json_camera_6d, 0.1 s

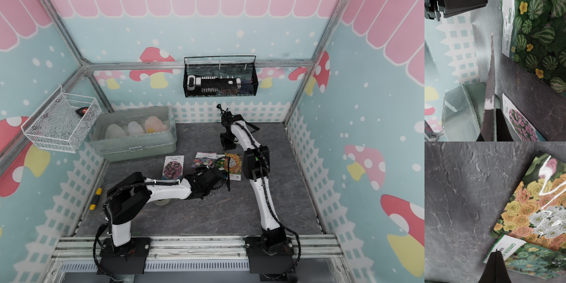R 74 44 1032, -17 59 79, 25 80 -55, 0. L -49 127 900, -6 -40 91, -1 92 40, 4. Camera 889, 0 -62 -78
{"right": {"position": [0.074, 0.044, 1.032], "rotation": [0.955, -0.104, 0.277, 0.245, 0.801, -0.545], "gripper": 0.000}, "left": {"position": [-0.049, 0.127, 0.900], "rotation": [0.998, -0.016, 0.063, -0.010, 0.917, 0.400], "gripper": 0.004}}

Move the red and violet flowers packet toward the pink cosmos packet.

{"right": {"position": [0.111, 0.008, 0.998], "rotation": [0.941, -0.130, 0.311, 0.271, 0.840, -0.470], "gripper": 0.000}, "left": {"position": [-0.093, 0.117, 0.907], "rotation": [0.980, -0.060, 0.190, -0.010, 0.938, 0.345], "gripper": 0.000}}
